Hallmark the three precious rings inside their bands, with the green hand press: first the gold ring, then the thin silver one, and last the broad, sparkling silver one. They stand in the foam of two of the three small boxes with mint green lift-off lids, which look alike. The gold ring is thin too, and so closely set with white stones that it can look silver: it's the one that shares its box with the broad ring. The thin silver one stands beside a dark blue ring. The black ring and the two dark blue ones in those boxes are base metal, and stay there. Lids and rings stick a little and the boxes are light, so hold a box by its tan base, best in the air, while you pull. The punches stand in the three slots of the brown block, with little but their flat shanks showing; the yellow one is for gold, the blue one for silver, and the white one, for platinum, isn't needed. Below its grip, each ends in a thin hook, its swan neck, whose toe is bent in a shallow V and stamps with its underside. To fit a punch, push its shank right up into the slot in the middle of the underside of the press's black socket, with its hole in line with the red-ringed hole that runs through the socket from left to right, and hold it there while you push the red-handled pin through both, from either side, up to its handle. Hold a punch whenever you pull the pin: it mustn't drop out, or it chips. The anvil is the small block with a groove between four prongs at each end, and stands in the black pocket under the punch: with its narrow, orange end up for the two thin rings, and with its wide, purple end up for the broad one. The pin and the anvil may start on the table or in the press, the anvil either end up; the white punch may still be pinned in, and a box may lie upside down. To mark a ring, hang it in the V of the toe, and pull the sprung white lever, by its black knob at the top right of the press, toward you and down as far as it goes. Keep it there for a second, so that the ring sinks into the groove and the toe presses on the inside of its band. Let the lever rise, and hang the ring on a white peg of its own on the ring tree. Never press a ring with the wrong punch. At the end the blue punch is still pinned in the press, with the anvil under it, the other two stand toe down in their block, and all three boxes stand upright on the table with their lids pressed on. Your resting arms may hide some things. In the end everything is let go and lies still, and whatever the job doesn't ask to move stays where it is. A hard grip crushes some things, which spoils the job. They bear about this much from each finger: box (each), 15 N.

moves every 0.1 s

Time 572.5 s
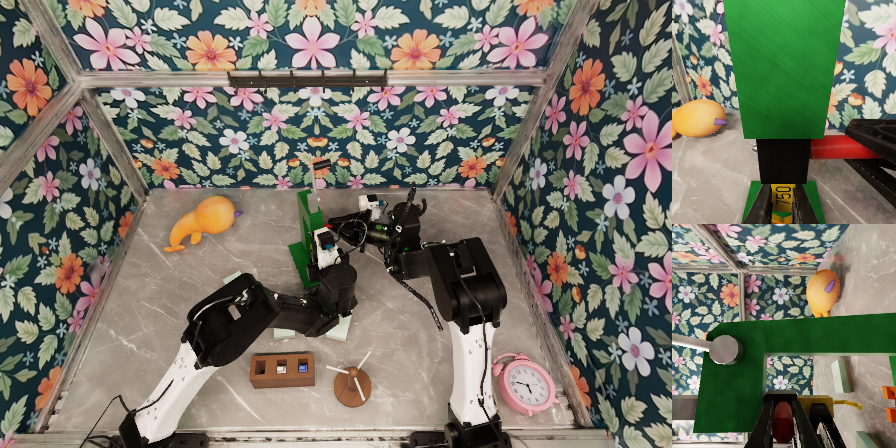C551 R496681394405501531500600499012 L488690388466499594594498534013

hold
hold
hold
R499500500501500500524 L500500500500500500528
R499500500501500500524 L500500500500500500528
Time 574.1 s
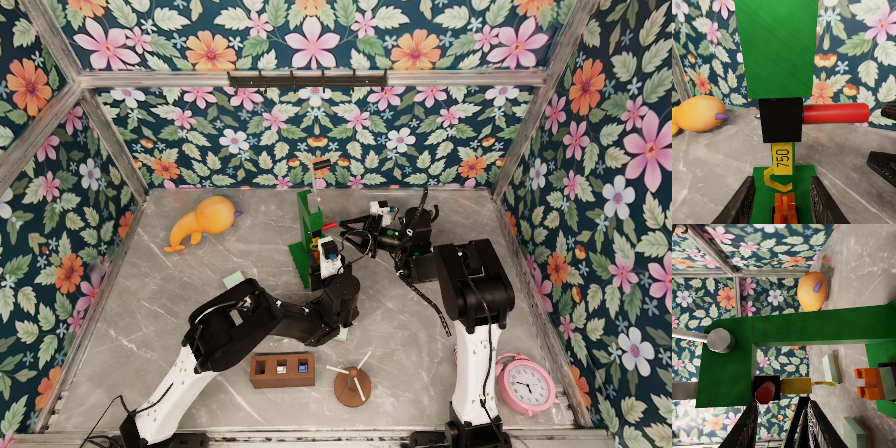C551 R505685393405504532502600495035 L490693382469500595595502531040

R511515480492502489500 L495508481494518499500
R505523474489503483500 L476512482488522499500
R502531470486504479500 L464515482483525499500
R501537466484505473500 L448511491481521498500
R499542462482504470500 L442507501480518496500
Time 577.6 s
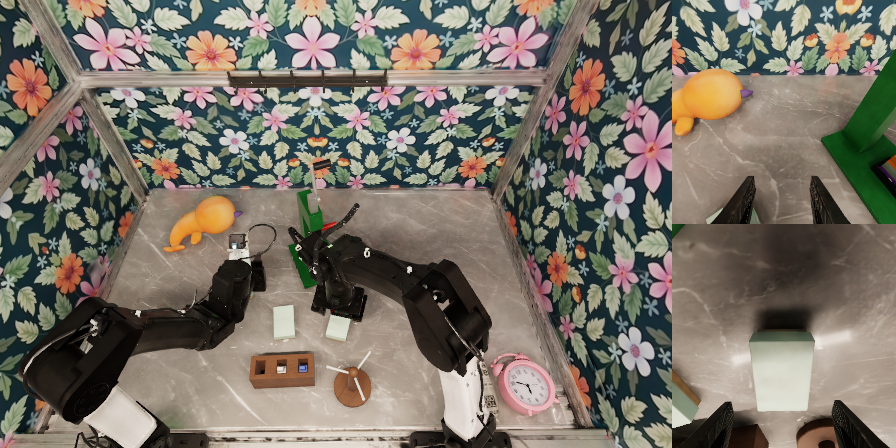C551 R501710347501600502597499474070 L448692378503533594600498497040

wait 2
R499510501501499501500
R499520502
R500528500
R503533497
R504525496
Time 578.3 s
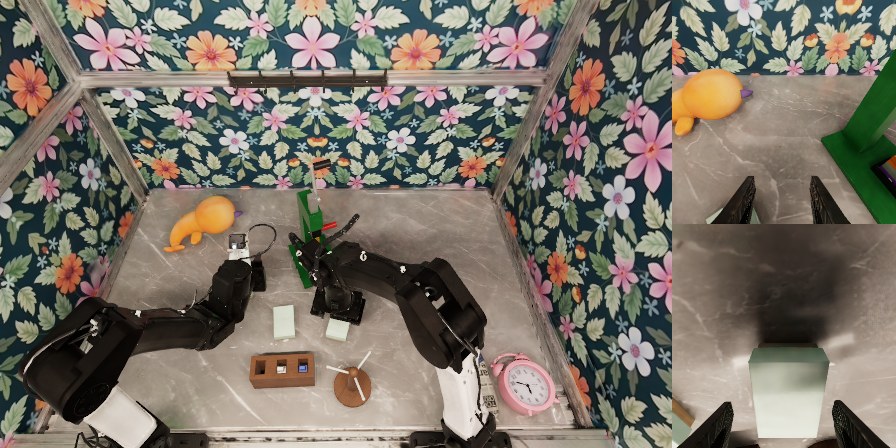C551 R500716348500600503597501475070 L448692378503533594600498497040

R503514498
R502506499
R503504498
R504504497
R505504496
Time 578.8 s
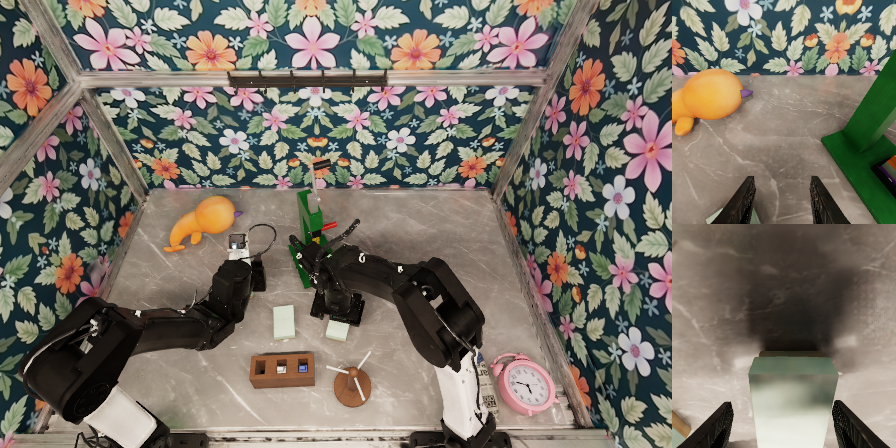C551 R500719348499600503597502475070 L448692378503533594600498497040

R504504496
R503503496
R502501498
hold
hold
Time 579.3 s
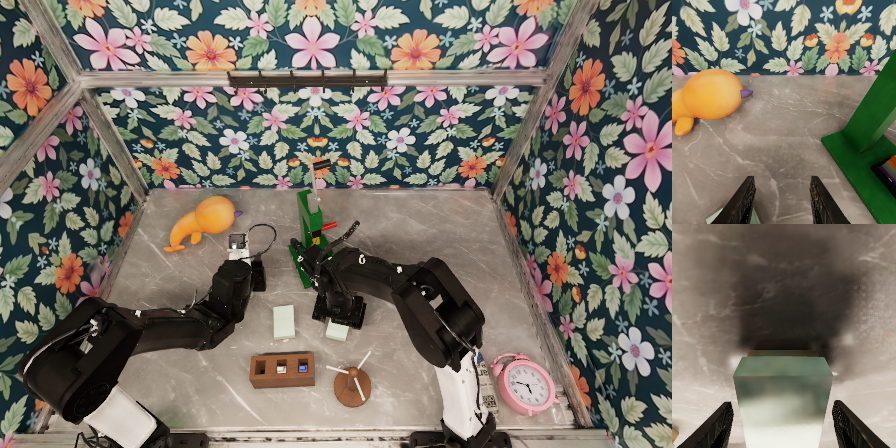C551 R501720347500600502597500475070 L448692378503533594600498497040

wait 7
R499498500500500500495
R499498500500500500495
R499498501500500500495
R500499501500500500495
R500498501500500500495
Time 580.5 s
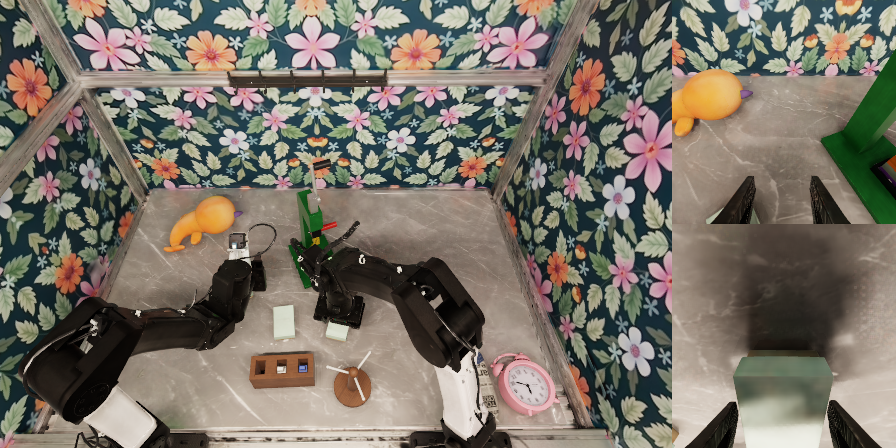C551 R501720347500600502597500475062 L448692378503533594600498497040

R499499500500500500495
R499499500500500500495
R500499501500500500495
R500499501500500500495
R499499501500500501495
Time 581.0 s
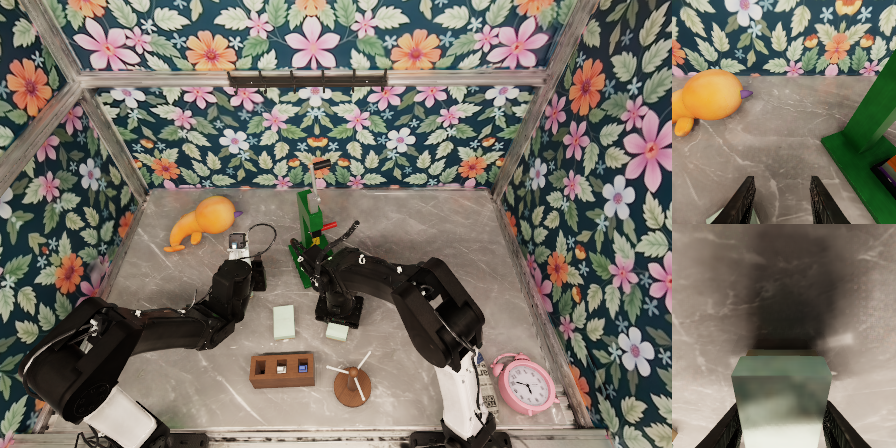C551 R501720346501600502597500475053 L448692378503533594600498497040

R499499501500500501495
R499499501
R498499501
R498499500
R498499501
hold
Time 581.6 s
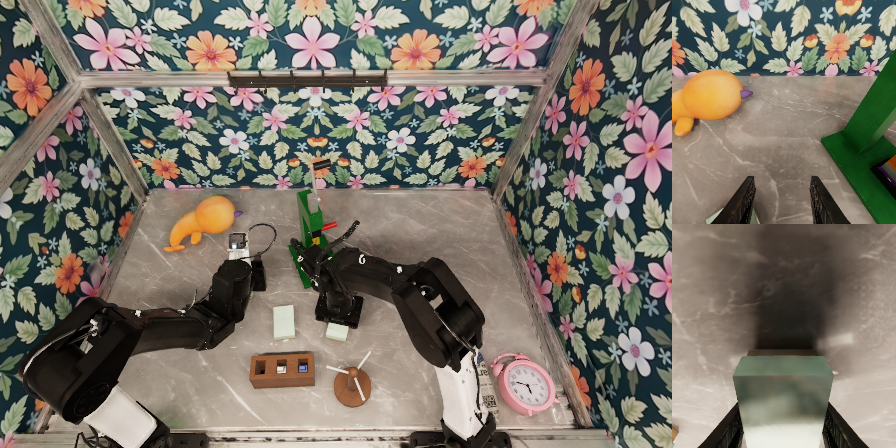C551 R501720346500600502597500476052 L448692378503533594600498497040

hold
hold
hold
hold
R500487500501498500495 L500500500500500500531
R499475500501497501508 L500500500500500500531
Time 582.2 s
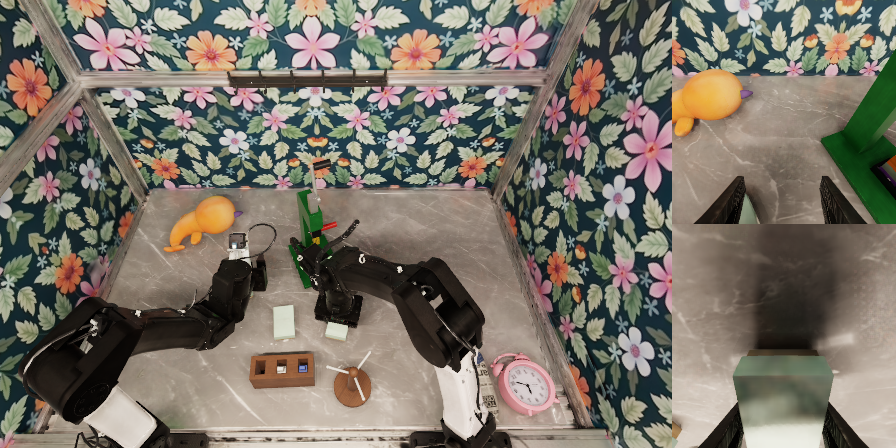C551 R500719347500600501597500476052 L448692378503533594600498497062

R492461501505486508500 L500500500500500500516
R486450501510477515500
R484444497515470521500 L510491492502510497500
R484445494518466524500 L520482485504520494500
R486451490519465524500 L533470470508534490500
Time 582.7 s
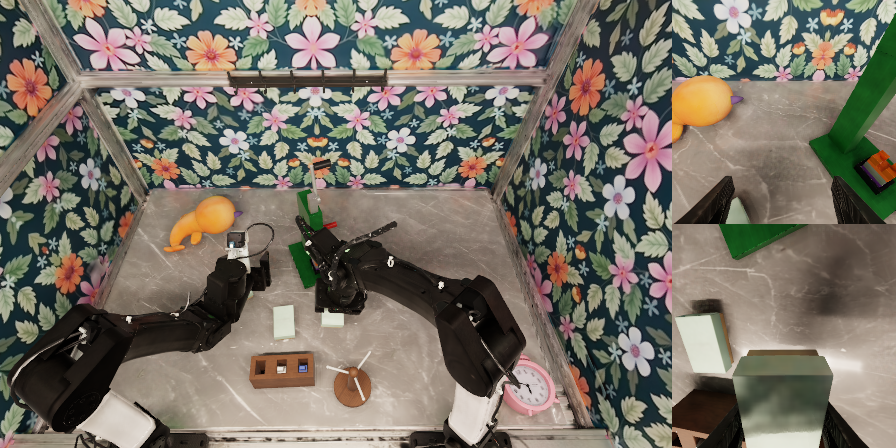C551 R496701346480597512598520502052 L450688377510531594599494491070

R484454491521464524500 L543465459511543488500
R483454492523465525500 L546464451513548488500
R481452492526465526500 L547463447514549488500
R481450491528466526500 L543463443515549489500
R481448490530466527500 L540463440515549490500
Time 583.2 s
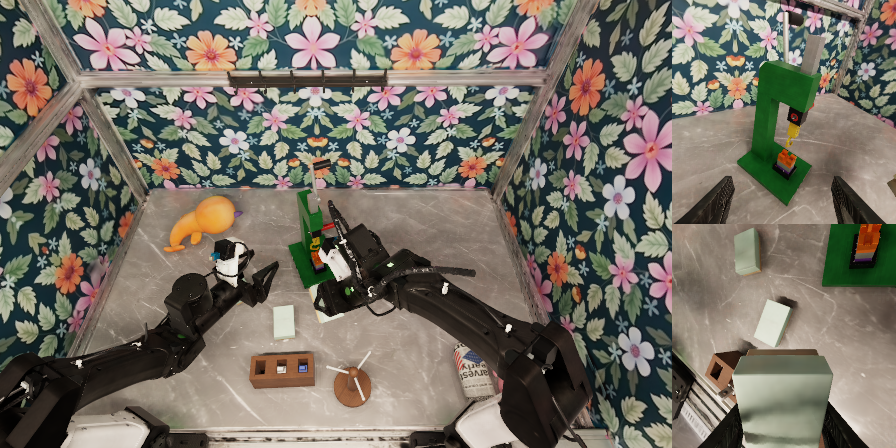C551 R494681340444580521577540550052 L462671360563508577577483439070

R481447487531466526500 L536462438516548491500
R482446486533467527500 L532463436516548492500
R483445483534467526500 L528464435515547494500
R485445481535468527500 L524466435515546496500
R487444479536468526500 L524466439515544497500
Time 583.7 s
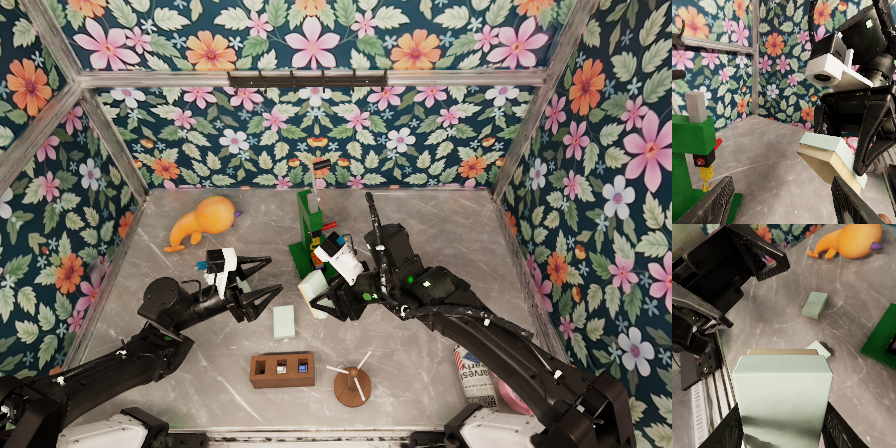C551 R492663334417552519540533585052 L470656341593489534533492406070

R489445477537469526500 L524463445515541498500
R491448478536471524500 L522468456513533498500
R493453479534473523500 L519479466509526500500
R495463483527479518500 L514494477504518501500
R497472486522483515500 L509502487501511502500
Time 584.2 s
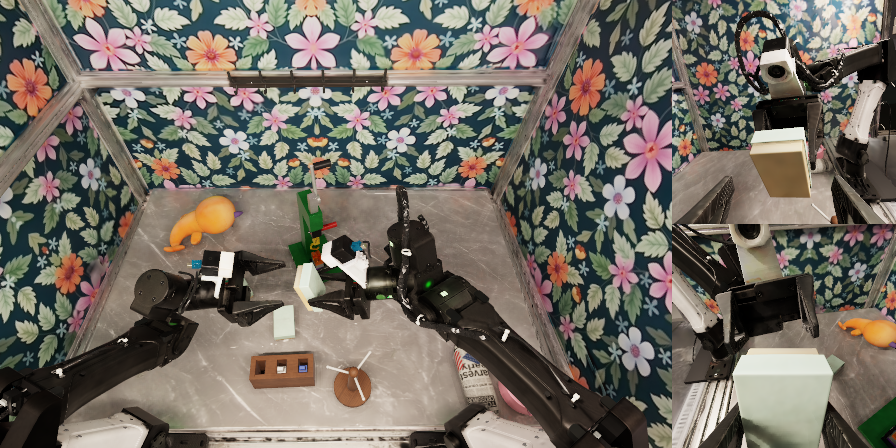C551 R490648329403525506508506599052 L476643329598483499500508400070

R498481490515489510500 L505506493498506502500
R499488493510493507500 L505507496498504501500
R499493495506495505500 L505506498498503501500
R500496496505497504500 L505506498498502501500
R500497497504497503500 L504506499
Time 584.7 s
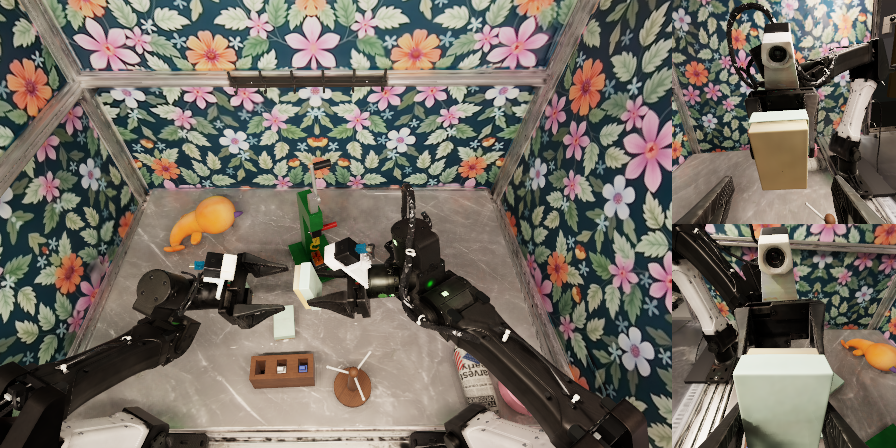C551 R490645327402519502501498600052 L477644328599483495496508400070

R500498498503498503500 L502504500
R500498498503498502500 L501504501
R500498499 L500503501
L500502501
L500502501
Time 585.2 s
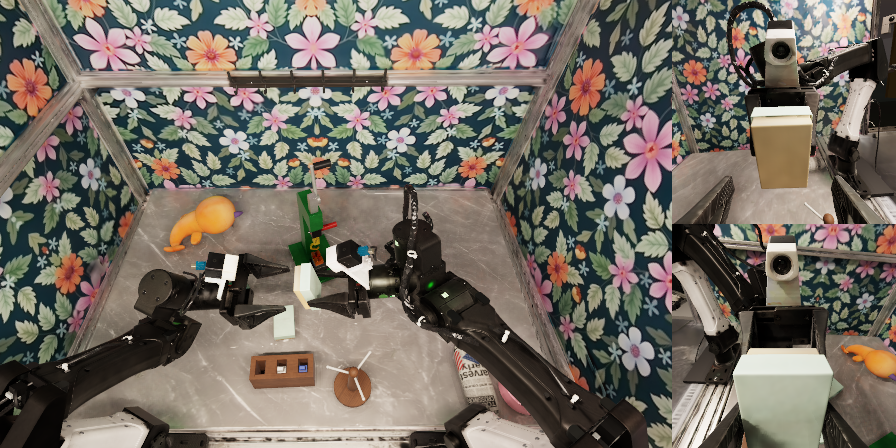C551 R490644327401517500499496600052 L477644328599484495496507400070

hold
hold
hold
L508500500499499498500
L516499500498498495500
L520497501498498495500
